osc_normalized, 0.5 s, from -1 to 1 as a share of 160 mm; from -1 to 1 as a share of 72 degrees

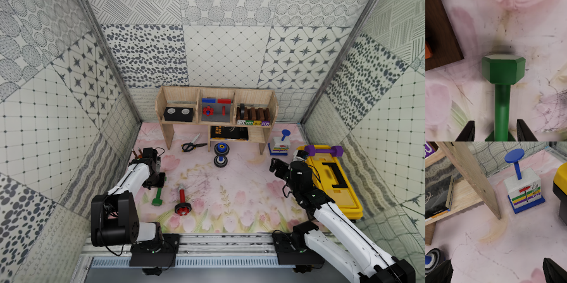R 295 -260 190, 88 -2 -48, -23 -90 -37, 91. L 249 340 68, 15 7 -99, 0 -100 -7, 42. Camera -122 72 881, 62 -1 -78, 0 -100 1

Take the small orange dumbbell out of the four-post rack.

[0.000, 0.000, 0.000, 0.000, 0.000, 0.000, -1.00, 0.535, 0.104, 0.207, 0.506, 0.013, 0.043, 0.15]
